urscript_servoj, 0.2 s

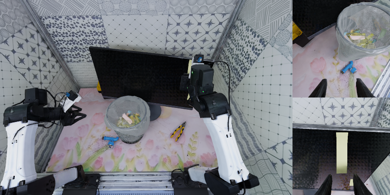R joints 14 75 106 -53 21 7, 356 -276 476, 93 -13 -35, -14 -99 1, 34. L joints 12 69 92 -85 39 51, 247 255 344, 48 -55 -69, -75 -67 1, 45. Camera -103 -76 888, 63 1 -77, 0 -100 -2
servoj([0.2434, 1.3053, 1.8514, -0.9203, 0.3745, 0.1178]) # right
rq_move(158) # right
servoj([0.2134, 1.2036, 1.6010, -1.4795, 0.6830, 0.8986]) # left
rq_move(124) # left

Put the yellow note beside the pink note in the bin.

servoj([0.2420, 1.2998, 1.8482, -0.8775, 0.3735, 0.1143]) # right
rq_move(156) # right
